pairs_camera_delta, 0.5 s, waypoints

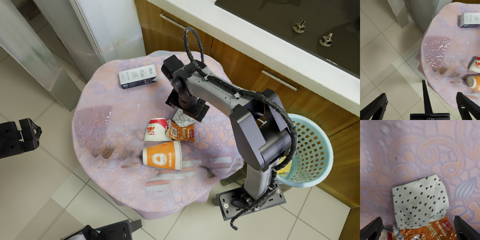R 24 -29 821, -1 34 94, 87 47 -16, 92. L -367 36 525, -11 -10 99, 97 -24 8, 93. Camera 806, 0 -34 -94

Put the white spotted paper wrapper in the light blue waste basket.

R: position x=+4 y=+15 z=+28 rotation rx=-1.0 ry=+0.4 rz=-0.2 grip=-5 | L: position x=+0 y=+0 z=+0
